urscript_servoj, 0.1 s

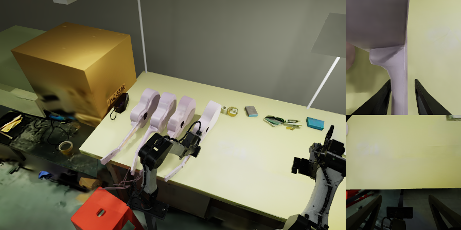R joints -14 78 97 -85 -7 -12, 271 -348 298, 43 2 -90, -1 -100 -2, 94. L joints -20 99 47 6 -4 -4, 406 168 50, 68 -16 -72, -24 -97 -1, 45. Camera -387 12 1136, 66 25 -71, 36 -93 0
servoj([-0.2397, 1.3582, 1.6936, -1.4819, -0.1170, -0.2010]) # right
rq_move(0) # right
servoj([-0.3463, 1.7289, 0.8143, 0.1116, -0.0757, -0.0674]) # left
rq_move(132) # left

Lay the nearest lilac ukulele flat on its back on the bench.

servoj([-0.3239, 1.7813, 0.8322, 0.0506, -0.0926, -0.0575]) # left
rq_move(130) # left
